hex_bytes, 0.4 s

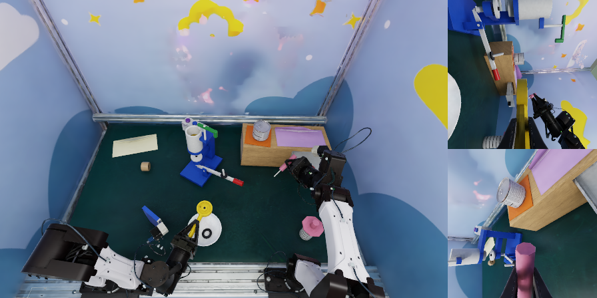R 249 637 460, -33 49 80, 62 76 -21, 16. L -75 697 259, 39 -2 92, 2 -100 -4, 13. Camera 880, 2 77 63, 100 -2 0

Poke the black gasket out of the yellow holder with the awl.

8F08B184F6BA825957FFF71E77AA2781E8C1822FFF
